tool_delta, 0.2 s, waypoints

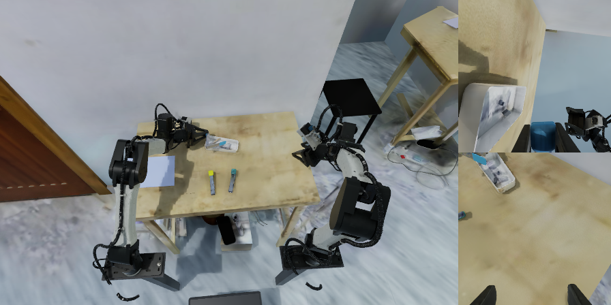R 255 802 536, -57 63 52, 68 2 73, 58. L -122 885 684, 93 24 29, 19 -96 19, 20. Camera 959, -2 84 55, 100 2 0

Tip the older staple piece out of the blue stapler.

R500500500500500500501 L500501501491498483480
